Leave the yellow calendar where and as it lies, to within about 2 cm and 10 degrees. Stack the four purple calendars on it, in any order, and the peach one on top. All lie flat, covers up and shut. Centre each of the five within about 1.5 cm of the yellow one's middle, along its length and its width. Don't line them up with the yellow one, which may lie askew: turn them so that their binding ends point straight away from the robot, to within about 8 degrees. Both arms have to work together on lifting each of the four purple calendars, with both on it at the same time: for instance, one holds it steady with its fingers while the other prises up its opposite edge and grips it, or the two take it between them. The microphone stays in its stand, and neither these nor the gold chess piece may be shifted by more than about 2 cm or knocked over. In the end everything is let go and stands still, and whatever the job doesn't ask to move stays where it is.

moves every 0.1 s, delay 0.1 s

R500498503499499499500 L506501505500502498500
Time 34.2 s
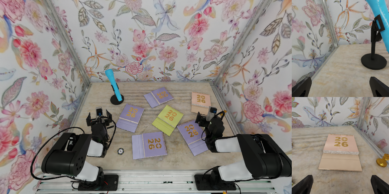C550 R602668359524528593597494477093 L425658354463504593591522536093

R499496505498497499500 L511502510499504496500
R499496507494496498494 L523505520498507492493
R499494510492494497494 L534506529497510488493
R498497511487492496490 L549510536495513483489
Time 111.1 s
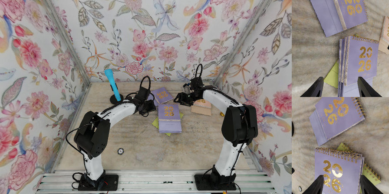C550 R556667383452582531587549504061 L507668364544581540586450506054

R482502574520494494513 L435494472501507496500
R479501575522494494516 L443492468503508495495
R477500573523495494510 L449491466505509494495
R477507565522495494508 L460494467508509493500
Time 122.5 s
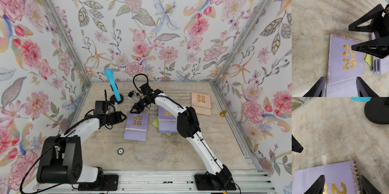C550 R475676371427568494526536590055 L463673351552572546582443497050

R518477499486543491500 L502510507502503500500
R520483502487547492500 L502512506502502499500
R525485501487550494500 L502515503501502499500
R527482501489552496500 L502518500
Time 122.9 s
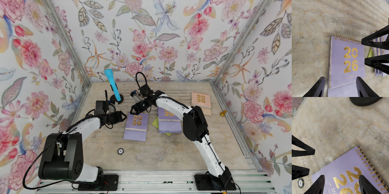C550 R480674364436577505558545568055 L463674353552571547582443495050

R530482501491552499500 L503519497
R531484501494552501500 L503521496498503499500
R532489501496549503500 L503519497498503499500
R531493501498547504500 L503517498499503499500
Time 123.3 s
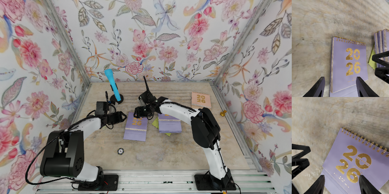C550 R488675357446582518583548530055 L463677354552571548582443495050

R529494502500541504500 L503515498
R527494503501536504500 L503514497
R518499505501524502500 L503511498500503499500
R512505505500515500500 L503508498
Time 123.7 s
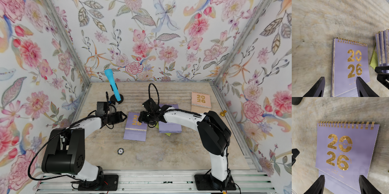C550 R495679351454585527588548498055 L463678355552571548582443495050

R507501508502509500500 L503508498
R507500508503507499500 L503508498
R508500508503506498500 L503508498
R508500508503506498500 L504508498
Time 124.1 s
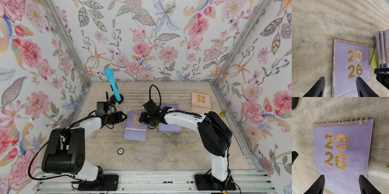C550 R496680350454584528587549492055 L463678355552570549582444494050

R508499509503505498500 L504508498
R509500509503505498500 L503508498
R508499508503505498500 L503506498
R507499507503504498500 L502503498
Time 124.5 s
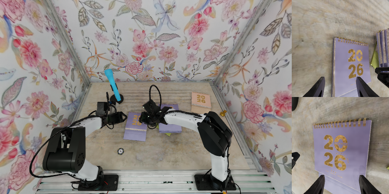C550 R496680351455584530587549491055 L463680355553571547582443494050

R505498506502503499500 L501501499
R503497504 L501502498
R501497502 L500502498
R500497500 L500503498
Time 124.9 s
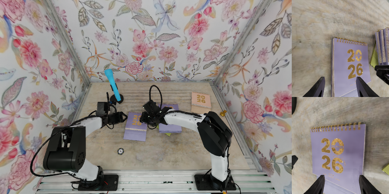C550 R497681352458585532587548489055 L464680355554570547582443492050

R500497500 L500503497
R500497500 L500502498
R500497499 L500502498
R499497499
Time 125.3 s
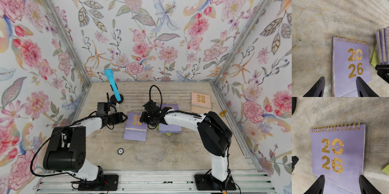C550 R498681352458585532587548489055 L464680354554570547582443492050

R500497499
R499497500
R499497500
hold
hold
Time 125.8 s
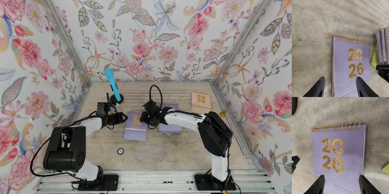C550 R498680352458585533587548489055 L464680354554570547582443492050

hold
R500508500499499497506 L502503501500498501500
R501518501499498493506 L505506502500497502500
R503521502499498491500 L509509503500497502500
R504525504500498488500 L514511505500498502500
R506528504500499488500 L513512505
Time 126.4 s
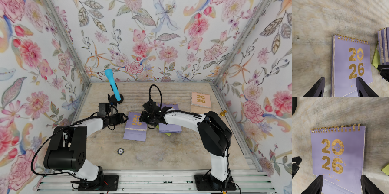C550 R498681352459585533588546490060 L465682354553571547582443494050

R506529503500499489500 L510513506
R506531499500499491500 L504512506502497501500
R506532497500499493500 L501511506502498501500
R503522498500499495500 L500507505503499500500
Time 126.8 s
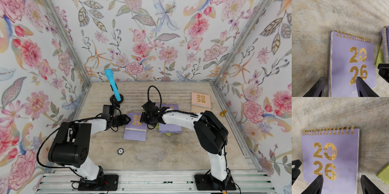C550 R499684353465587534591541489060 L469687354553572546582443494050

R500513499501500497500 L501503505503500499500
R499509500 L501500504
R498510500 L501498504
R499510499 L502499503
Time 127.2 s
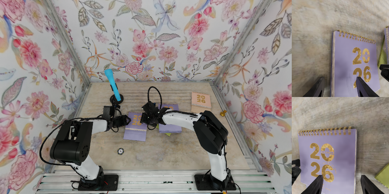C550 R500686354465587534591540489060 L469689354553571547582443494050

R499510499 L502499502
R499510498 L502499501
R499510498
R499510498
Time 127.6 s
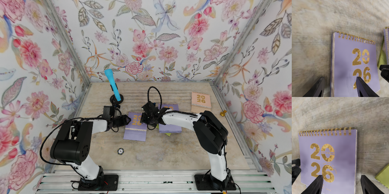C550 R500685354465587535591540489060 L469689355553570548582443493050

R500510499
R501510500
R501506500
R500502500
